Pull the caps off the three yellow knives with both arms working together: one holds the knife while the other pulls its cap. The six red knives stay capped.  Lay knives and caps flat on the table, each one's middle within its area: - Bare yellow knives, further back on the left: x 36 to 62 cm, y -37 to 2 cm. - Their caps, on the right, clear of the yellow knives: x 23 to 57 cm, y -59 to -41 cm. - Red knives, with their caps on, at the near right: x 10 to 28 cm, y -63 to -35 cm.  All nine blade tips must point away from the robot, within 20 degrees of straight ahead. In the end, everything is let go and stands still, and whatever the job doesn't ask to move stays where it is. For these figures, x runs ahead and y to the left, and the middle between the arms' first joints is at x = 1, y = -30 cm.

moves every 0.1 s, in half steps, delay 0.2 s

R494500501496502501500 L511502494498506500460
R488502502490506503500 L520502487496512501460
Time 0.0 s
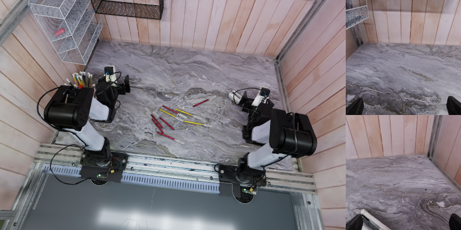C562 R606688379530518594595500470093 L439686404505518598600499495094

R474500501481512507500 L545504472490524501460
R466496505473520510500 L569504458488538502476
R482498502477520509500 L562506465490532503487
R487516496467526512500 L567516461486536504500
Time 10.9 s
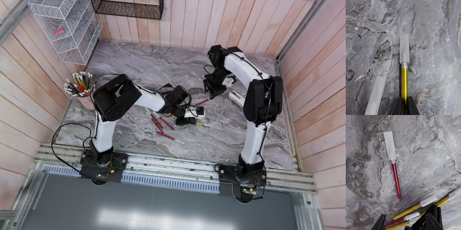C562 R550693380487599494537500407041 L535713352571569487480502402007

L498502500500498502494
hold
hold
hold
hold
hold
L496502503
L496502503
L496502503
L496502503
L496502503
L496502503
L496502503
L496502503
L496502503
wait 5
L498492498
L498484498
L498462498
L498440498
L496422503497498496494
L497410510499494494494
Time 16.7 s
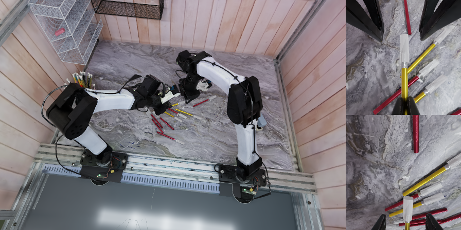C562 R521696376486599495536501407041 L505699368563573525537500407007

R499514492 L506496499
R501514492 L506496499
R501514492 L506496499
R501512492 L506498499
R501512492 L504498499
R501512492 L502498502
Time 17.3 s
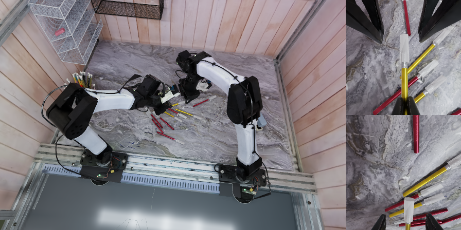C562 R521696376486599495536501407041 L505699368564573524536499407007

R501510492
R501510492
R501510492
R501510492
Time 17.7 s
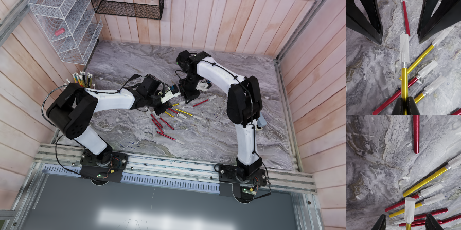C562 R521696376486599495536501407041 L505699368565572524536499407007

R501510492
R501510492
R501510492
R501510492
R501508496
R502504500
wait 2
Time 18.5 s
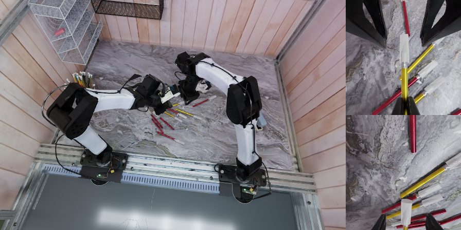C562 R521697375486599494537499407041 L505699368565572524536499407007

hold
R500508502502500500486
R497516504502500500486
R492524503500500500492
R489526506
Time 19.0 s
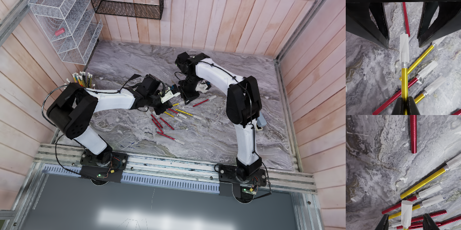C562 R521699375487599494537499407028 L505699368565572524536499407007

R492518503500500500473
R496510503500500500473
R499502504502502502489 L502498498
R497500504502500502490 L504498497
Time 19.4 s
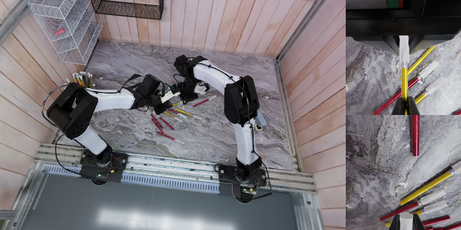C562 R520702375487599493537498407011 L505699369565572524536499407007

R499500504502500502490 L504498497
R505498507 L499496496
R512498511504500499490 L497496494
R526496517 L491498491
R541494521505500495490 L485498490500502502494
R556492527505500493490 L478498487
R573490531507500489490 L472500484
R587490535508502485490 L467500480499500504494
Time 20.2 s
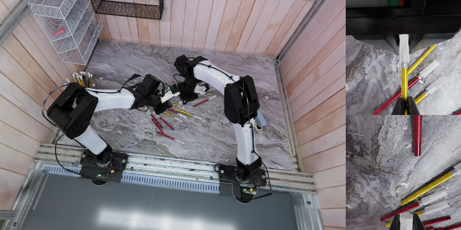C562 R520702375486599493538498407011 L505699369564573524536499407007

R594488536510502483490 L465502476
R565484522506500487490 L475502477
R542480511505496493490 L475510477497502504494
R529478506505494495490 L473514479495502507494
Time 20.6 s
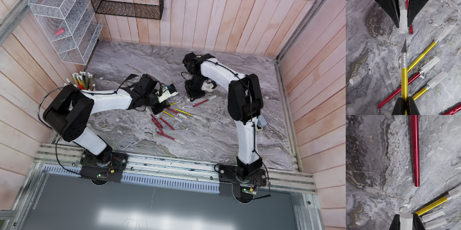C562 R532703381492600495534498406011 L502697368565572525536500407007

R529476506505494495490 L475514479495502507494
R531476506503496496490 L477512479497502504494
R531476506 L477512479497502504494
R529474506 L477512481497500504494
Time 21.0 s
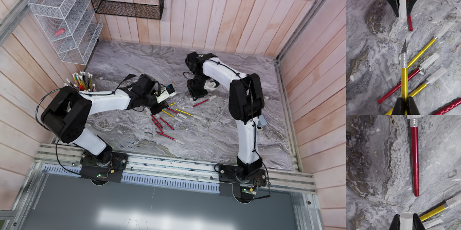C562 R535703382495600496536498407011 L500698368564573525536500407007

R527474508506498497490 L480510483497500504494
R523474507 L479512481497500504494
R519474506 L481512482497500504494
R515474504 L483512482497500504494
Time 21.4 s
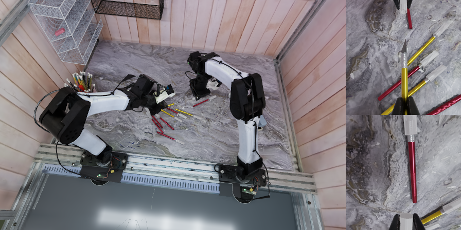C562 R537703383496600496536497407011 L499698367564573525536500407007

R512474502 L486510484497500504494
R512474502 L484512484497500504494
R510474503 L486510484497500504494
R510474503 L486510484497500504494
R510474501 L486510484497500504494
R510474501 L486510484497500504494
R510474503 L486510484497500504494
R510474503 L488510487
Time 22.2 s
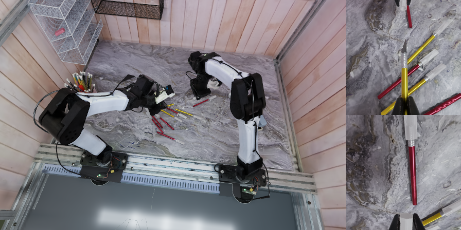C562 R538703383497600496536498407011 L499698367564573524536500407007

R510474503 L491508491
R510474501 L496506497
R510474503 L496504499
R510474501
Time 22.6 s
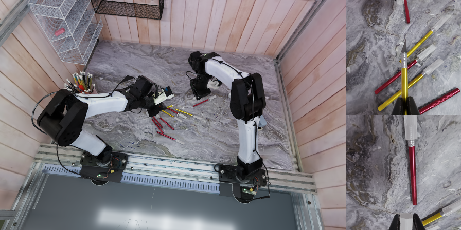C562 R538703383497600496536498407011 L498699365563574523536499407007

R508474501
R508474499
R506474499
R508474501
R508476501
R508476501
R506476501
R506476499
R506476499
R506476499
R506476499
R510476499504494501490 L499500508500494500494
R514480496502488502490 L498502514500490500494
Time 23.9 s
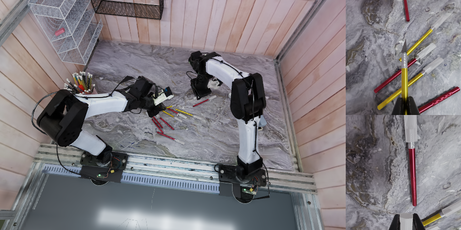C562 R539703383497600496537498407011 L497699365563574523536499407007

R521490491501476504490 L498502533500476500494
R526500484499466504490 L498504549500464498494
R530504482497456504490 L499506565502452498494
R526502486499448508490 L500508575502446498494
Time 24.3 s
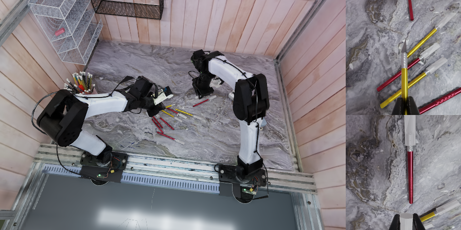C562 R542701381497600496544498410011 L496699367560575528542500409007

R523500489501444510490 L501504581501444496494
R522500487501444510490 L503496584503442494494
R520500487501442510490 L508488590507442493494
R519502489501442510490 L508488588509440493494
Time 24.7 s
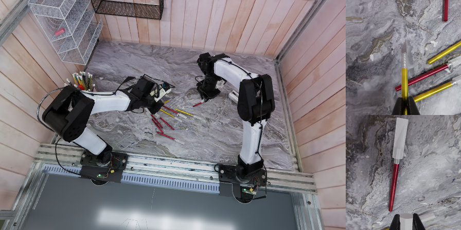C562 R548702378497600493564496423011 L494703376550577540563500422007

R521502489499442510490 L507490586509440493494
R521502489499442510490 L507492582507440493494
R522502487499442510490 L505492582507440493494
R522502485499442510490 L503492582507440495494
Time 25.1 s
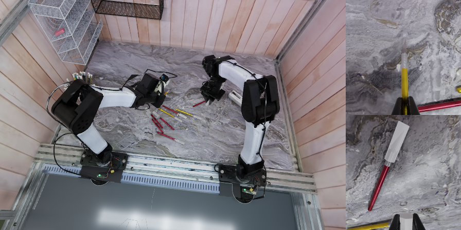C562 R553703375497599490582496443011 L493704387537576554581501442007

R522502485497442510490 L500496579507440495494
R522502487497442510490 L500500575506440497494
R521508489499446508490 L496510563504446497494
R520514487499452506490 L495520553504450499494
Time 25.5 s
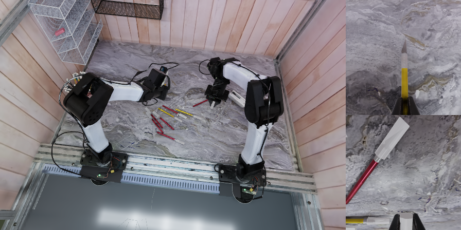C562 R558704372498599487594498467011 L494703399523573564594501466007

R511526492501464506490 L493534535502464500494
R504534503503476506490 L497542521502474500494
R499530508505486505490 L500534512502484500494
R498530512504492503490 L506528513506488499494
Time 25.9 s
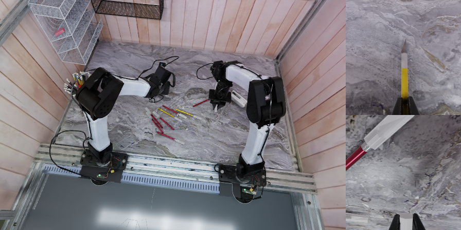C562 R561708368499599484599499486011 L492707405510574567598502483007

R496530513 L510524511506492499494
R495532511 L509526509506494499494
R497534508 L509528505504494499494
R497536504 L506528503504494499494
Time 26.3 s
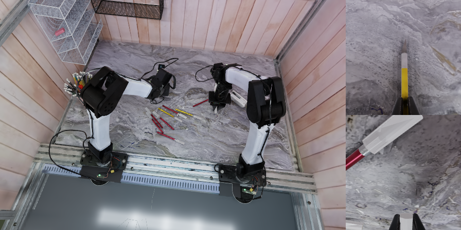C562 R561710369499599486599500489011 L492710406509573567599502486007

R497538504 L506530501
R497540504 L504532499
R496536503 L506528499
R496530503 L504522499
